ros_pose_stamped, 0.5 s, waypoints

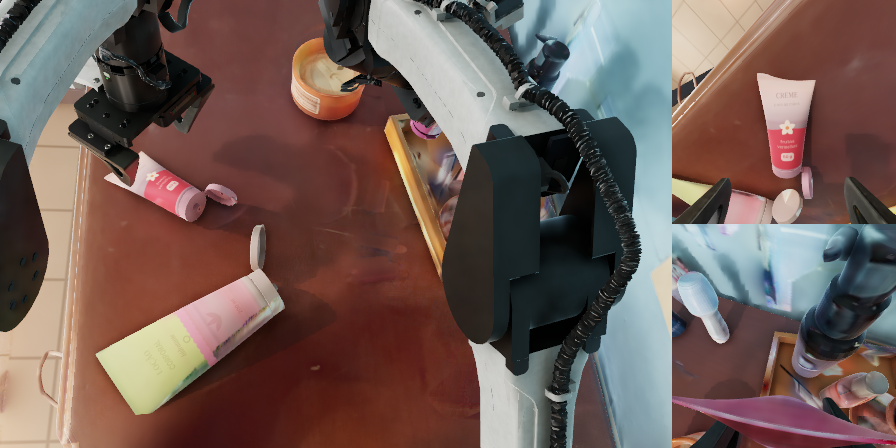R 491 -241 138, 31 -72 -63, -93 -37 -3, 55. L 434 68 80, -6 -8 -99, 78 -63 1, 79. Camera 7 6 699, 48 -17 -86, -8 -99 15
right_pose: {position: {x: 0.4912, y: -0.2414, z: 0.1378}, orientation: {x: 0.741, y: -0.514, z: 0.365, w: 0.230}}
right_gripper: {position: 0.0546}
left_pose: {position: {x: 0.4344, y: 0.0676, z: 0.0800}, orientation: {x: 0.900, y: 0.432, z: -0.045, w: 0.024}}
left_gripper: {position: 0.0795}

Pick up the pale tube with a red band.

right_pose: {position: {x: 0.4999, y: -0.2550, z: 0.1200}, orientation: {x: 0.738, y: -0.506, z: 0.369, w: 0.251}}
right_gripper: {position: 0.0470}
left_pose: {position: {x: 0.4355, y: 0.0663, z: 0.0804}, orientation: {x: 0.901, y: 0.432, z: -0.043, w: 0.025}}
left_gripper: {position: 0.0791}
